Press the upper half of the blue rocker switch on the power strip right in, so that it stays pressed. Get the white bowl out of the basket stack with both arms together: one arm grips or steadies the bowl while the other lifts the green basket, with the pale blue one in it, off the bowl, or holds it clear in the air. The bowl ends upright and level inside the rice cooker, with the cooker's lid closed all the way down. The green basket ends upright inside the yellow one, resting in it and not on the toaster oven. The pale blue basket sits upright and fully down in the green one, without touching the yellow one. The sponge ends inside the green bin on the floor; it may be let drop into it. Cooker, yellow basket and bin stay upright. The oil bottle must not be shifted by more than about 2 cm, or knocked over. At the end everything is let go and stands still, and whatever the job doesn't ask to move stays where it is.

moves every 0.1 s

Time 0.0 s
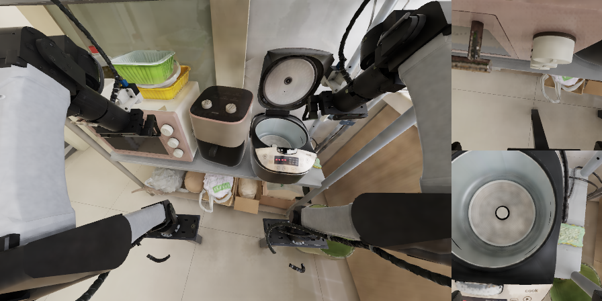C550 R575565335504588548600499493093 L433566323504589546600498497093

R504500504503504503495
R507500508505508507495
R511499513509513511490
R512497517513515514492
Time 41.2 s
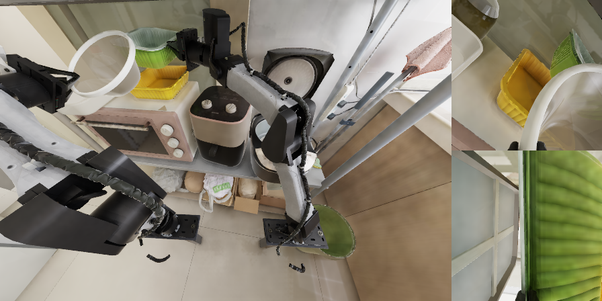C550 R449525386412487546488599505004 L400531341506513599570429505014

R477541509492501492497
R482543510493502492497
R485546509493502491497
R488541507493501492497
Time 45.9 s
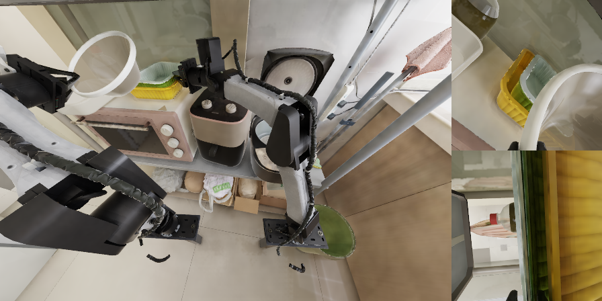C550 R449548384414512550509599490015 L400531341506513599570429505014

R539487476497505495500
R541484478499506497500
R542484479500506499500
R546488476499507498500
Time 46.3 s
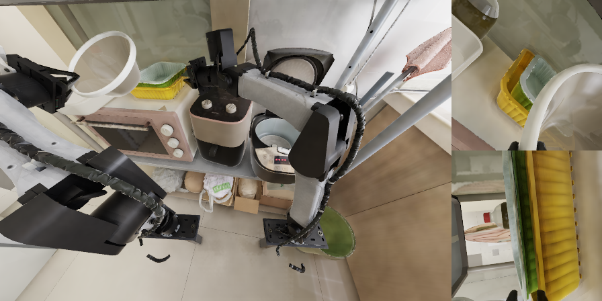C550 R460548376418520554514598485015 L400531341506513599570429505014

R535485483500505500500
R536484484501505501500
R538489484501506500500
R545497481499507499500
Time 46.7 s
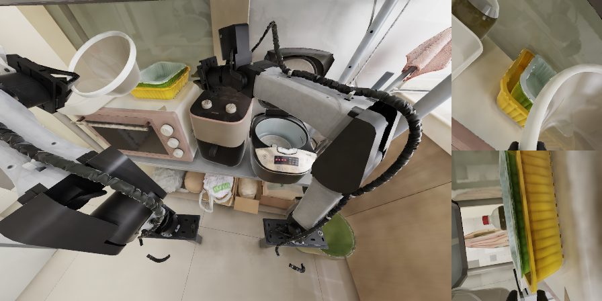C550 R470547371421523557516597482015 L400531341506513599570429505014

R535492486501505500500
R536490486502505501500
R538494486501505500500
R545502483499506499500
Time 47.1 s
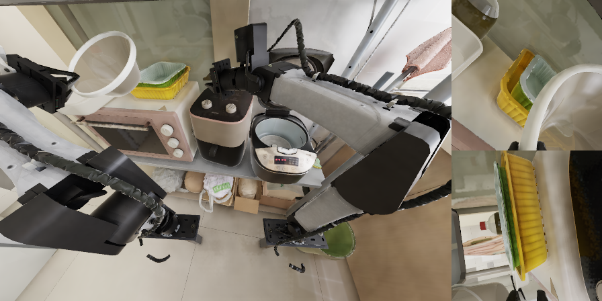C550 R481548366425526561517596479015 L400531341506513599570429505014

R535497487501504500500
R535496485501504500500 L501500500
R536498484501504500500 L502500500
R543504482499505499500 L503500500
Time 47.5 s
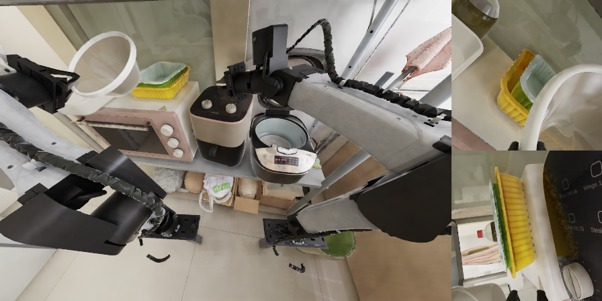C550 R493550363430529566518596477015 L400531341505513599570429505014

R533500484500503500500 L503500500
R531498483500502500500 L511500500500501502490
R532502482499502499500 L518499499500502503490
R540507480498503498500 L525498499500503503490
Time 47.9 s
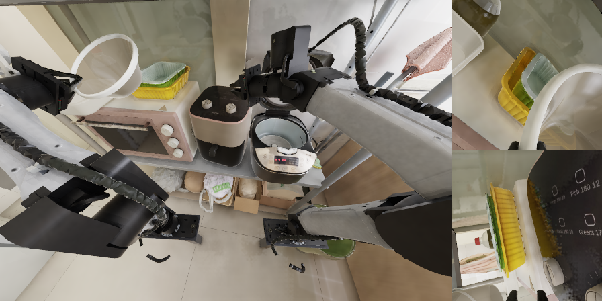C550 R504551359435532569519595474015 L402532341505513599570429506014

R531503483 L521498499500504503490
R530503482499501500500 L527500499499505503490
R531505481499501499500 L532504500498505503490
R538509479498503499500 L541505500498507504490
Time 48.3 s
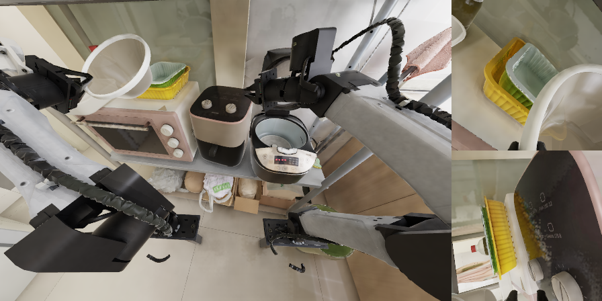C550 R515553356439535572520594471015 L410532341510514598572431503014

R528505482 L532502498498505504490
R527505482499501499500 L532502498498504504490
R529507483498501499500 L533504499498505504490
R537511482496503498500 L541505499498506505490
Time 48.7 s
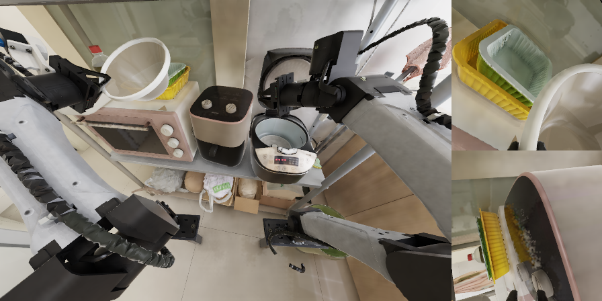C550 R527555352445538574520592467015 L422532340516516597574433499014

R539513484494504497500 L544505497498506505490
R536515487492503497500 L544504497497505506490
R532516490491503497500 L539505498497504505490
R531514494490503497509 L536507499497503504490
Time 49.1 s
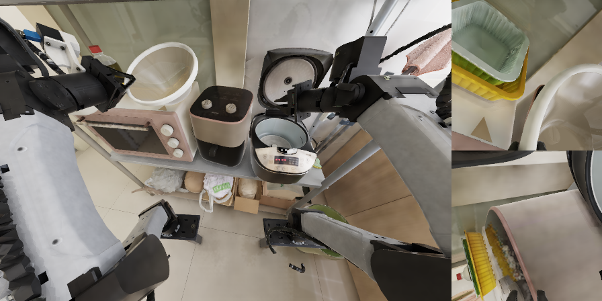C550 R541561349453548574521588457018 L439533339526518595578438491014

R531513497489504496509 L534507500497502504490
R531512499489505496505 L533507500497501503490
R532514499488505496505 L532505500497500504490
R534515499488506496505 L532504500497499504490
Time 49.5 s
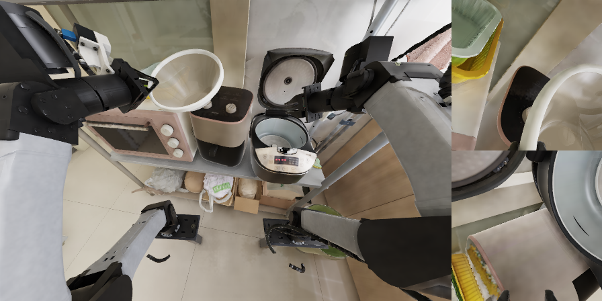C550 R552566350461559570521580444027 L454535337535522591579441484014

R535515500488507495500 L529504502498499504490
R535516500488508495506 L528503503498497504490
R536516500488508494506 L527501505499496505490
R537515500488508494500 L529501506498496505490
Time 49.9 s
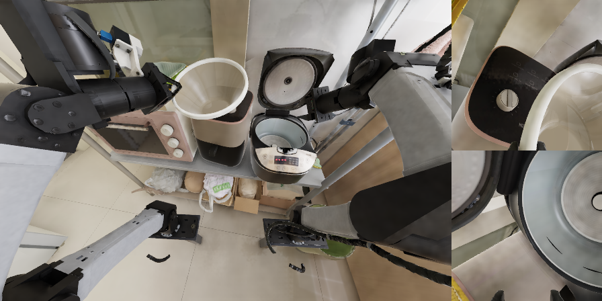C550 R563571351470571564520570432034 L468538336542527587580445479014

R538515501488509494505 L528500509498494505490
R537515501487509494505 L528497509499493506490
R538515500487509494500 L529494508501493506490
R527510499491507496500 L515491507502492503490
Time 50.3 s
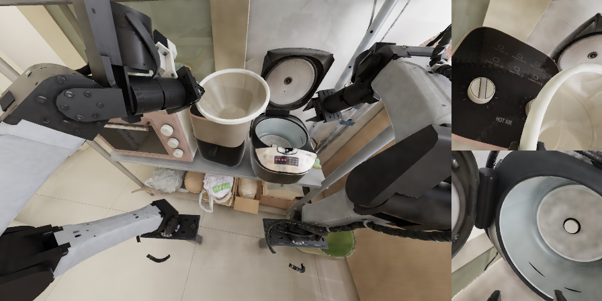C550 R575577353480580556518559421039 L482541337542536584584451479014

R527511498491507496505 L515491507502492503490
R528511498490508496505 L521492506501493504490
R536513501489509495500 L532489504501496504490
R528511500491508496500 L523491504501496503490
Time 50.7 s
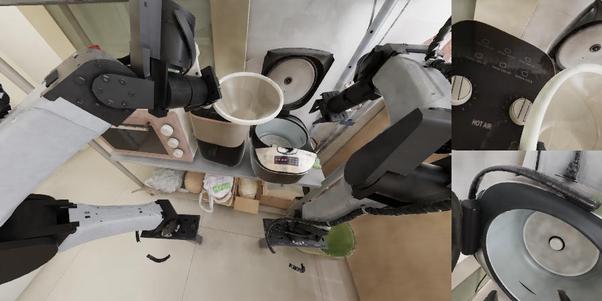C550 R583580354486586549515550415043 L493542339538540583588456481014

R525513497490508497500 L521495505501495503490
R524512495490509497500 L524495504500495504490
R529514496489511497500 L535493504500497504490
R523512495491509498500 L526494504500497503490
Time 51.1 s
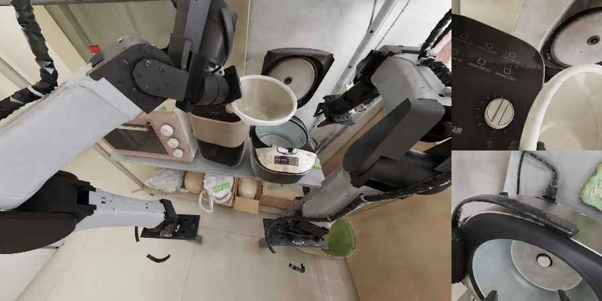C550 R590585354493591540511541409043 L503543340536544582590461482014

R519514492490510499500 L524498504500497504490
R517515490489512499500 L526498504499497505490
R519517490488514499500 L535497504499498505490
R521522489486516499500 L538506508498498506490
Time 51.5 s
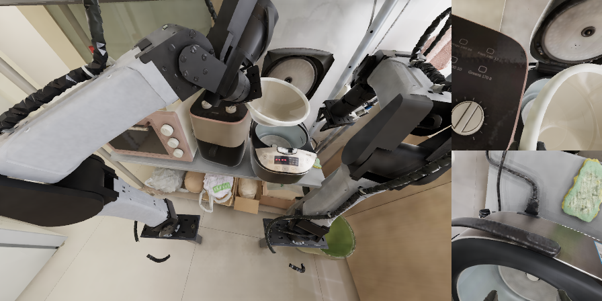C550 R595590353497595530506530405043 L514545341534548581592466482014

R521525487485517500500 L534514510498498508490
R519521486486516500500 L526513510498498507490
R518521486486517500505 L523515513499499507490
R517521485487517499505 L522517515499499506490
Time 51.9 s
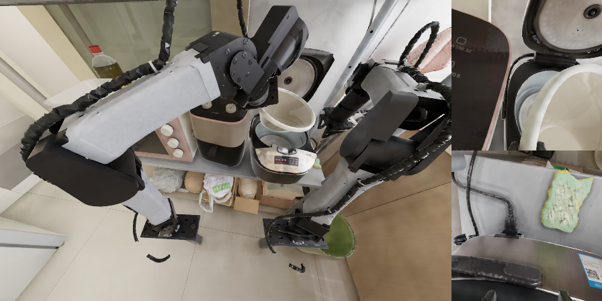C550 R600598350500599517495517402047 L524552345529555579595473483014

R515520486488516499500 L520517515499500506490
R513524485488515499500 L522520518499500506490
R512528485489514500500 L524521519499501506490
R510529485490512500500 L521518518499501505490
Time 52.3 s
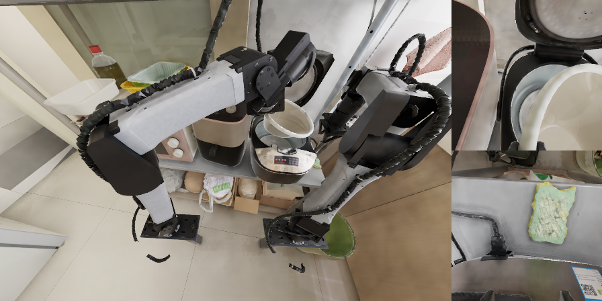C550 R602604348503600507485507401048 L531561349525559576597480484014

R508535485490511500510 L523519519499502505490
R507540487492511500510 L525520520499502505490
R505542489494509500513 L519511515500502504490
R505540491496508499508 L512504509
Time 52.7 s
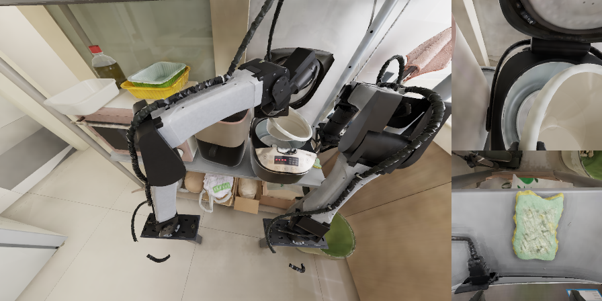C550 R603615345502600500480500402063 L538569354522563574597485484014

R506527495498507499500 L504496503
R506523497499506498509 L501491502
R506521497499506499509 L501493502
R504522494498505499505 L501494502
